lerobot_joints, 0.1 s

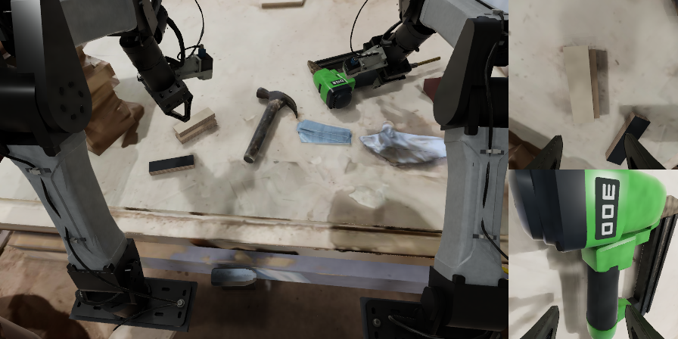R joints 0 143 130 -56 -13 -112, 569 -211 67, 36 22 -91, 83 37 42, 64. L joints 2 111 89 -63 8 51, 387 242 97, 10 -12 -99, -75 -66 1, 58. Camera -83 1 560, 56 10 -82, 10 -99 -5
{"right_j1.pos": 0.1, "right_j2.pos": 142.9, "right_j3.pos": 129.8, "right_j4.pos": -55.7, "right_j5.pos": -13.0, "right_j6.pos": -112.5, "right_grip.pos": 69, "left_j1.pos": 2.2, "left_j2.pos": 110.6, "left_j3.pos": 89.0, "left_j4.pos": -62.6, "left_j5.pos": 7.5, "left_j6.pos": 50.5, "left_grip.pos": 62}

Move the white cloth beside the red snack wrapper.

{"right_j1.pos": -1.0, "right_j2.pos": 135.1, "right_j3.pos": 125.6, "right_j4.pos": -57.0, "right_j5.pos": -13.4, "right_j6.pos": -105.9, "right_grip.pos": 70, "left_j1.pos": 4.5, "left_j2.pos": 105.1, "left_j3.pos": 82.5, "left_j4.pos": -64.2, "left_j5.pos": 8.4, "left_j6.pos": 62.9, "left_grip.pos": 63}
